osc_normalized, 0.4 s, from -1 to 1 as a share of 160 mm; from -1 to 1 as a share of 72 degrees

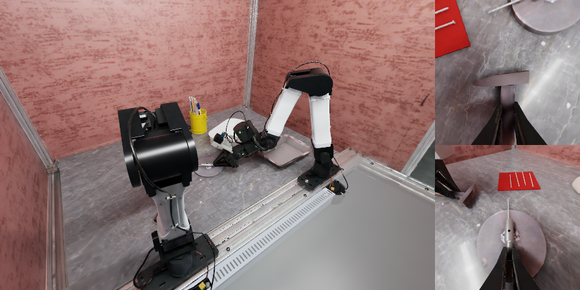R 285 -1 28, 48 69 -55, 82 -57 -1, 11. L 244 213 25, 30 -31 -90, -77 -63 -4, 21. Camera -270 375 561, 69 -47 -55, -57 -82 0

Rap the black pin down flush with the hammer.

[0.000, 0.000, 0.000, 0.000, 0.000, 0.000, 1.00, 0.000, -0.003, -0.002, 0.002, 0.000, 0.003, 0.14]
